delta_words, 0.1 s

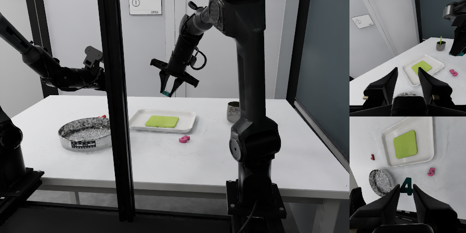R -26 265 911, -33 92 20, 87 38 -32, 27. L -204 239 955, 54 25 80, 76 26 -59, 51. Camera 442, 0 36 93, 100 1 0

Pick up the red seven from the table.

R right 5 down 14 away 27 tipaway 2 tipright 5 close 27 L left 18 down 18 away 21 tipnear 3 ccw 5 tipleft 7 close 1
